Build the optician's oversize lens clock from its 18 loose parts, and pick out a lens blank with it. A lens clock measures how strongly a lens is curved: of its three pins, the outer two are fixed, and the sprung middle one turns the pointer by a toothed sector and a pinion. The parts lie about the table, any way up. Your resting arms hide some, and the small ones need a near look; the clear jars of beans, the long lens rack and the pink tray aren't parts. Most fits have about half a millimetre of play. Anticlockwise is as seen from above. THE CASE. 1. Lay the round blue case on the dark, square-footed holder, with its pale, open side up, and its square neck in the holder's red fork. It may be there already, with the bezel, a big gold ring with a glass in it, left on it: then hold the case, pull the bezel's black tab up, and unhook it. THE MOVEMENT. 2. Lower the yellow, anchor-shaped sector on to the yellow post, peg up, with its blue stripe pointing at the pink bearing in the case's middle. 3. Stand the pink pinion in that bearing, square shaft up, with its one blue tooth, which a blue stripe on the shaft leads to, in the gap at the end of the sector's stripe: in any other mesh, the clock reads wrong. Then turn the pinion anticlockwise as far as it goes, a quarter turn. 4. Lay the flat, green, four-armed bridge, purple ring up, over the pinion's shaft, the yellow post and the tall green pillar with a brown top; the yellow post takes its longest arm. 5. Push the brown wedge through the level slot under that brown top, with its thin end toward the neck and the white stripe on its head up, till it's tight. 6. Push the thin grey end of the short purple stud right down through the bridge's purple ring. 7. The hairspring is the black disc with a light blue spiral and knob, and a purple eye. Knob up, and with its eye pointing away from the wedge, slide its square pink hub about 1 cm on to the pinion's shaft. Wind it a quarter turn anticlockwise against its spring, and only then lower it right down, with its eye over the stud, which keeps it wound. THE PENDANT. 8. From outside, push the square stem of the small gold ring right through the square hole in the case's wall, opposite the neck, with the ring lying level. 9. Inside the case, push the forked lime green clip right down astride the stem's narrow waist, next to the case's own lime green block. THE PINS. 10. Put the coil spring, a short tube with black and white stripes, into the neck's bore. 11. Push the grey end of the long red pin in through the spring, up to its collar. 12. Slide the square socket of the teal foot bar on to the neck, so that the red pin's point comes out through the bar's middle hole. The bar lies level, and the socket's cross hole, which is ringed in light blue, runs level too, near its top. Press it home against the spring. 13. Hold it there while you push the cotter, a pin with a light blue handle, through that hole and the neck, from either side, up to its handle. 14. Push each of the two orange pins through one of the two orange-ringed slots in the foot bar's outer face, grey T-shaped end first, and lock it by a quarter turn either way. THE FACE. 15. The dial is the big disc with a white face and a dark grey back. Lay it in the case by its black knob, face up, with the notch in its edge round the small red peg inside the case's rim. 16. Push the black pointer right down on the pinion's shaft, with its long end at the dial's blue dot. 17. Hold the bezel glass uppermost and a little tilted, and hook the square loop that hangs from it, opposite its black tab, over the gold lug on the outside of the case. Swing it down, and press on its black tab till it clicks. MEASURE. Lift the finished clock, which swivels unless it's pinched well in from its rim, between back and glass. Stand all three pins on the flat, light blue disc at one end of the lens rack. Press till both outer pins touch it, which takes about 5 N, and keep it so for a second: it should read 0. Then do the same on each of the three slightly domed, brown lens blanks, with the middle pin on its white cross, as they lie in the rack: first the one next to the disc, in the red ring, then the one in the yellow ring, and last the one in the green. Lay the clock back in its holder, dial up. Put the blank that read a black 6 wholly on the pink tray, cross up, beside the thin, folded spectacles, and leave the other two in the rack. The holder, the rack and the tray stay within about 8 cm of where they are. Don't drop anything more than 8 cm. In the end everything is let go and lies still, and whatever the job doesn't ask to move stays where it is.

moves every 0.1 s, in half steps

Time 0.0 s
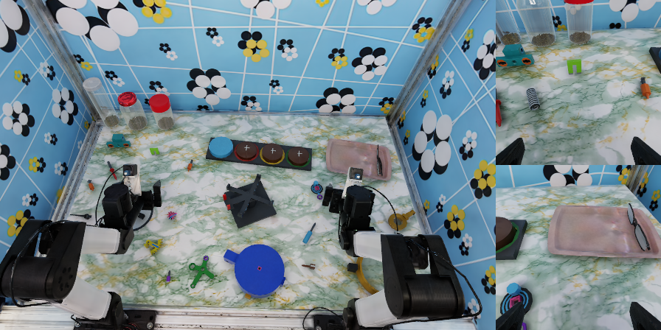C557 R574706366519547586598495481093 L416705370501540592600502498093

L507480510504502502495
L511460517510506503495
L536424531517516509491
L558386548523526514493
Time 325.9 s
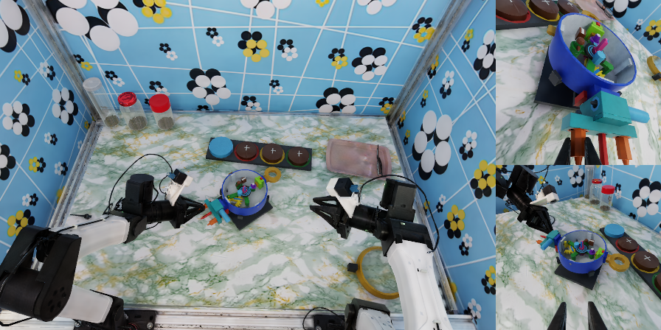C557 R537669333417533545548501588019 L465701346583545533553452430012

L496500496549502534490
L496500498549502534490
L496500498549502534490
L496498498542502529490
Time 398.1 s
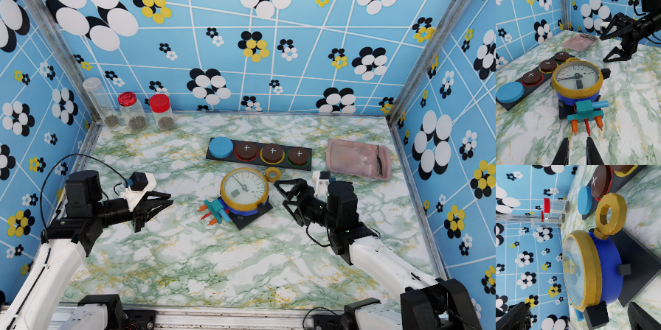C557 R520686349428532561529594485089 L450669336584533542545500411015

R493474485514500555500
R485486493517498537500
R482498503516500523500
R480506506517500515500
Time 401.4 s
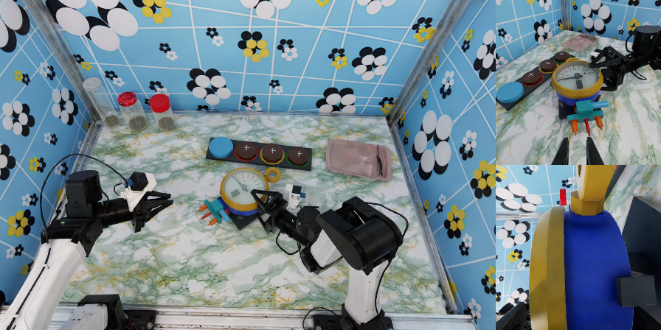C557 R501699351422509562507600493089 L450669336584533542545500411015

R483492517504502504500
R485496515
R489498513
R495492510
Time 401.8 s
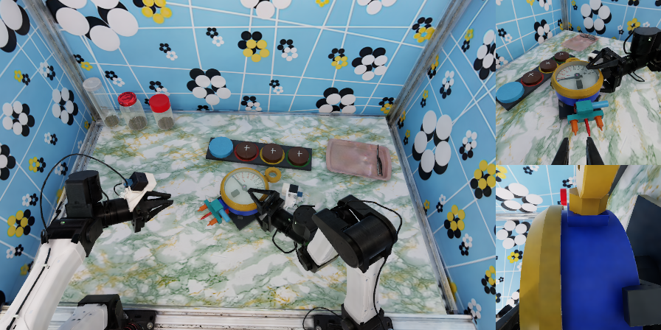C557 R499700353423508563506600494089 L450669336584533542545500411015

R497490510
R497492508
R497492508
R497492508
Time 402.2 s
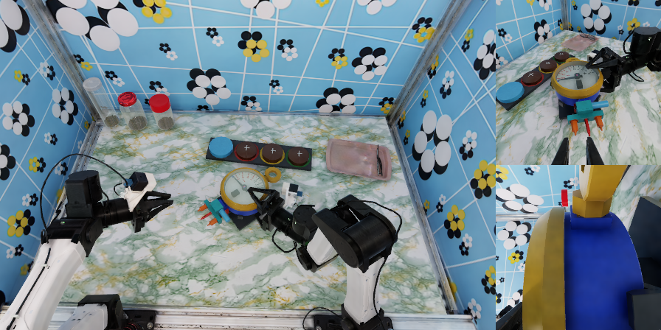C557 R499699353423508563505600495089 L450669336584533542545500411015

R498494506
R498496502
R500500502
hold
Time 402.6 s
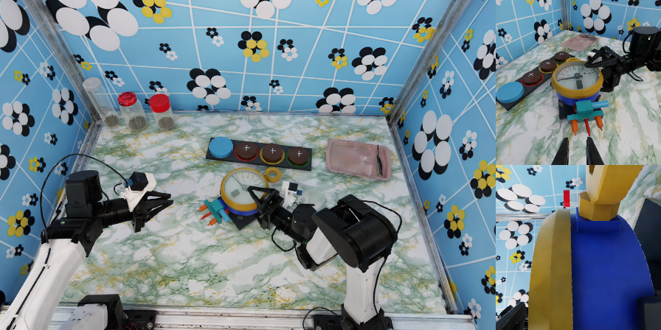C557 R499698354423507563505600495089 L450669336584533542545500411015

R500500500500500500460
R500500500500500500460
R500500500500500500460
R500496500500500500460
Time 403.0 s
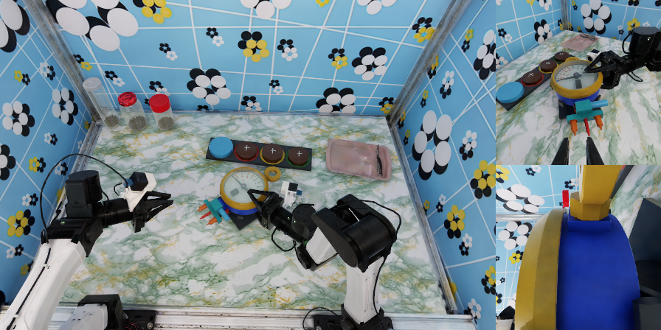C557 R499699354423507563505600495058 L450669336584533542545500411015

R500496500500500500460
R500496500500498500460
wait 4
R500484500
R500470500
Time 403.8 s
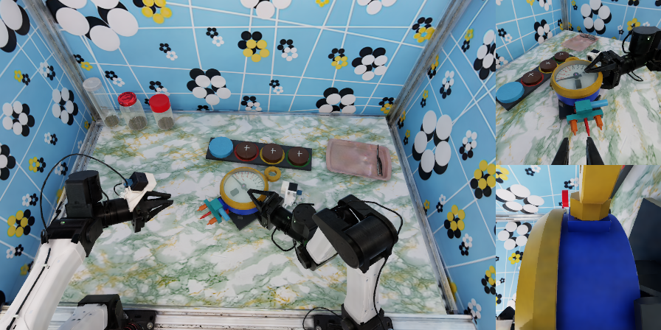C557 R499699354423509563506600494058 L450669336584533542545500411015

R500456498
R500442498
R500438500506500504490
R498432500511498507490
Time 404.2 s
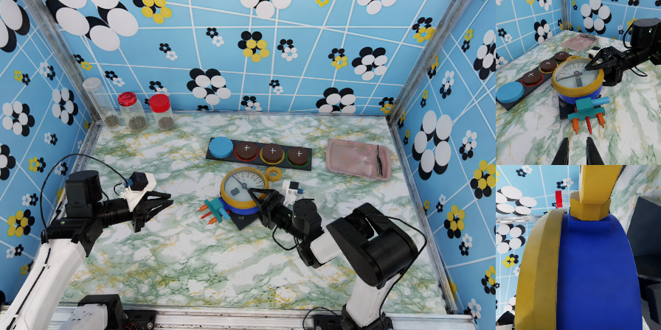C557 R499697353423515563510599487058 L450669336584533542545500411015

R496438502515498509490
R494442504517498511490
R494444506519498511490
R494444506519498511490
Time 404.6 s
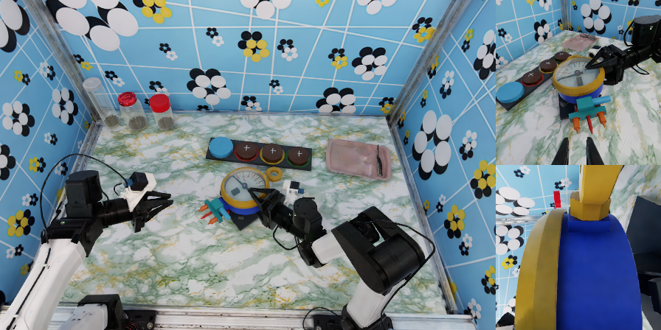C557 R500696353424517562510598486058 L450669336584533542545500411015

R492442507519498511490
R492442507519498511490
R492444507519498511490
R494446506519498511490
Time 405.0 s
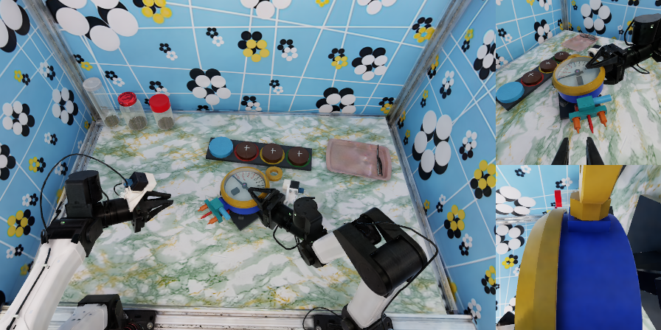C557 R499695353423516562510599486058 L450669336584533542545500411015

R494450506519498511490
R496458506517500509490
R498466506515500507490
R500476504510502505490
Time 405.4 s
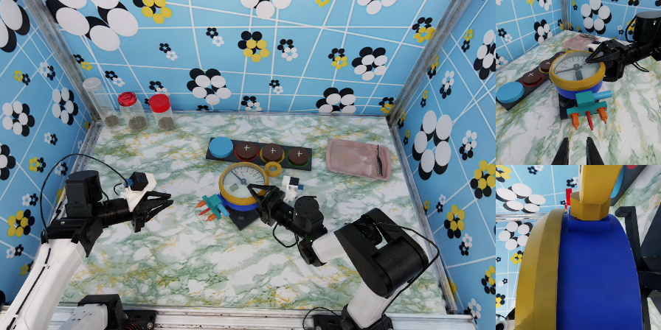C557 R499690353422510562507599492058 L450669336584533542545500411015

R500486502506502504490
R502496502
hold
R502506502
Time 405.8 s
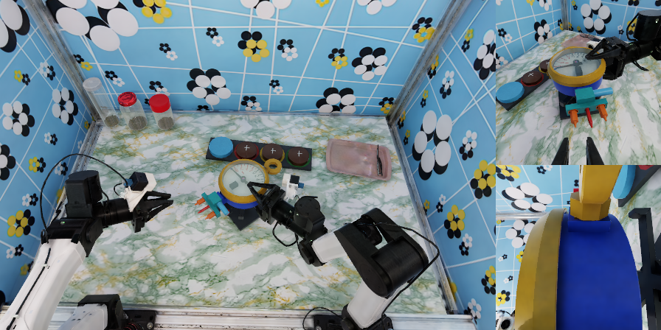C557 R498688354422507562505600495058 L450669336584533542545500411015

R502508500
R500508500
R500508500
R502508500
R502508502
R502508500
R500508500
R500508500
R502508500
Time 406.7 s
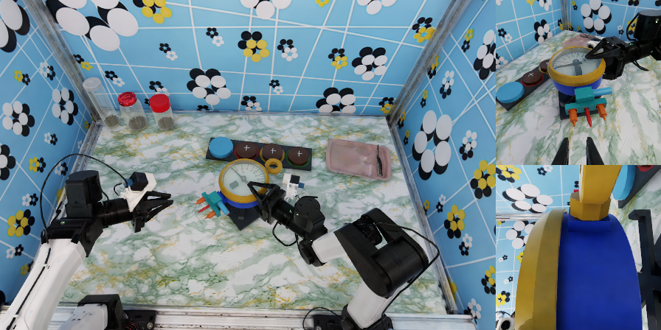C557 R499688354423506563505600495058 L450669336584533542545500411015

R502508500
R500508498
R491492515503496492490
R482478531511494483490
R466452559524490472490
R456428580537486463490
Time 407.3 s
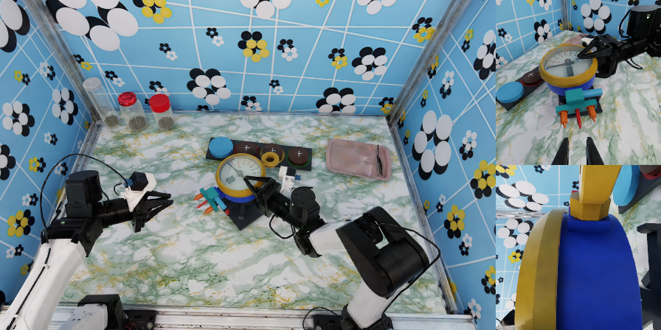C557 R495686360422510562513599500058 L450669336584533542545500411015

R453418590547482456490
R453426590548478450490
R456450586548476446490
R456478586544474443490
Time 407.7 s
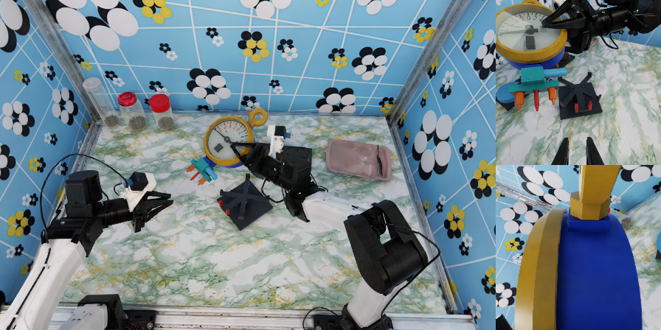C557 R488667377420506559530590531058 L450669336584533542545500411015

R460506581541474439490
R464516577541474439490
R469514571544472443490
R473506568548468446490
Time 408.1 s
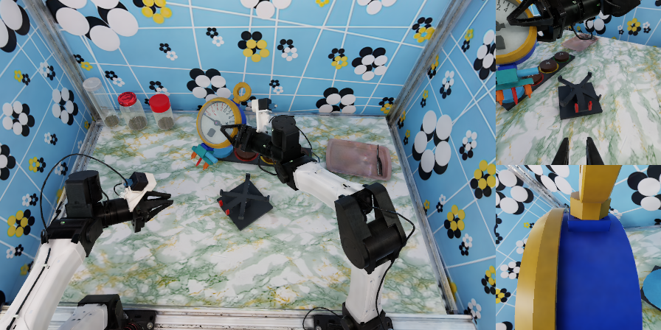C557 R482664391417515554548570554058 L450669336584533542545500411015

R477504562550466450490
R482506558553466452490
R486512547553464454490
R489518541553462454490
